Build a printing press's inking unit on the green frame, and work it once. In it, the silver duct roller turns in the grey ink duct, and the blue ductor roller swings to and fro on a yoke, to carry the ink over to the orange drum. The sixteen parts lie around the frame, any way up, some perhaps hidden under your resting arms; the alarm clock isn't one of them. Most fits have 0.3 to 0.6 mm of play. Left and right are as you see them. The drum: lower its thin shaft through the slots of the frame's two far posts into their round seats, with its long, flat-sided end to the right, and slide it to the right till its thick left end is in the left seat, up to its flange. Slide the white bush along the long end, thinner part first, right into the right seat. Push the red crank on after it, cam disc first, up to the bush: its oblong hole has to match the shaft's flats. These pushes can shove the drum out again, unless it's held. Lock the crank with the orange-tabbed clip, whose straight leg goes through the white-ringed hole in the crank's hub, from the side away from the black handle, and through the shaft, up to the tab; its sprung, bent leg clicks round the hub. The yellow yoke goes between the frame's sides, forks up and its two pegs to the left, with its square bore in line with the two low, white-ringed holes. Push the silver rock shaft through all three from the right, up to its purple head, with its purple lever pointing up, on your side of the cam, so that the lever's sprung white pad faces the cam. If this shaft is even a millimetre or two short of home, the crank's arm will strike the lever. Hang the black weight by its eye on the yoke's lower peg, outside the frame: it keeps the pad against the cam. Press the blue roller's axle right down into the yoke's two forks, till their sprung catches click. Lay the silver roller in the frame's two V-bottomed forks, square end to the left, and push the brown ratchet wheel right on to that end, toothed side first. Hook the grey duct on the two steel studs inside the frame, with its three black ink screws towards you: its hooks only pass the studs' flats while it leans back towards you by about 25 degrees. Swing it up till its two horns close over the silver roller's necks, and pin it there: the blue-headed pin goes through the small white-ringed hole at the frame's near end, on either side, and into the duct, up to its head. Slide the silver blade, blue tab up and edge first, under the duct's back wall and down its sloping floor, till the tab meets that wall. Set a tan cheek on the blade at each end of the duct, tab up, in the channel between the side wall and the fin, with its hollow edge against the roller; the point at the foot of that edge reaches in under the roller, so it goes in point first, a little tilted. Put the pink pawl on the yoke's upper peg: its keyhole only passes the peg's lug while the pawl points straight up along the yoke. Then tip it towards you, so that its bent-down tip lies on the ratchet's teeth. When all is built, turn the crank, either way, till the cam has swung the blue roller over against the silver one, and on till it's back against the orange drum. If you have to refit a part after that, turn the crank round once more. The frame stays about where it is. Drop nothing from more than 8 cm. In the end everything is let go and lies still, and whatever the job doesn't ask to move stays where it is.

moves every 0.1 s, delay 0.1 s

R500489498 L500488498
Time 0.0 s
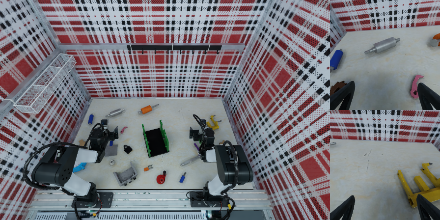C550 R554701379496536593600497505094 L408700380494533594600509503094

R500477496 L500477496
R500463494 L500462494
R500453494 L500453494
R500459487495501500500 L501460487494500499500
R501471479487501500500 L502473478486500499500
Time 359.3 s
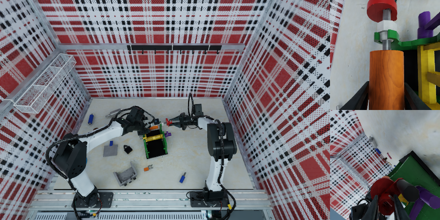C550 R507693383407533516516575436022 L475693375542577548522543412048

R488498494506497503490
R487498494508497503490
R487498494504497503490
R487498494500497501490
R488498494496497501490
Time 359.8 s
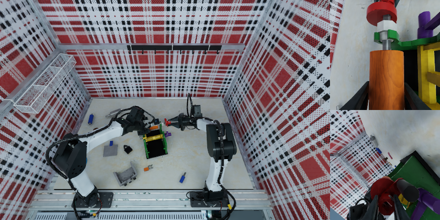C550 R505693383407532517515578439022 L475693375542577548521543412048

R489498494494497500490
R489498494497497501490
R489498494502497502490
R488498493505497503490
R487498493508497504490
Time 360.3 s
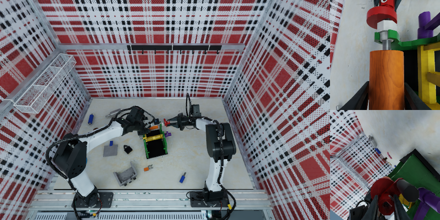C550 R504693383407533517516576438022 L475693375542577548522543412048

R486498493504497503490
R487498493500497502490
R489498494498497501490
R491499494499497501490
R491498494499496501490
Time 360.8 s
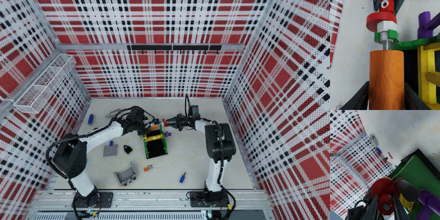C550 R502693382407532518515578439022 L475693375542577548522543412048

R491498494500496501490
R491498494500496501490
R491498494500496502490
R491498494501496502490
R491498494501496502490
R491498494501496502490
R491498494501496502490
R491498494501496502490
R491498494501496502490
R491499494500497502490
R494499496500498501490
R497500498
R499500500500499500490
hold
R499500500500500500524
R499500500500499500524
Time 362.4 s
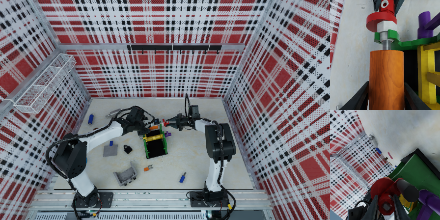C550 R502693382407532518515577438024 L475693375542577548522543412048

R499500500500499500521
R505500503
R507500505
R507500505
R507500505
R507500505
R507500505
R507500505
R506500504
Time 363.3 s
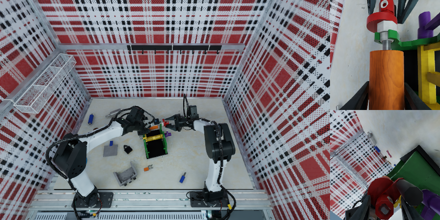C550 R500693381407533515517577438045 L475693375542577548522543412048

R505500503
R504500503
R504500503
R503500503
R503500503
R503499503
R503500503
R504500503
R503499503
R503499503
R503500503
R503500503
R503499503
R503499503
R503499503
R504500503
R503500503
R503499503
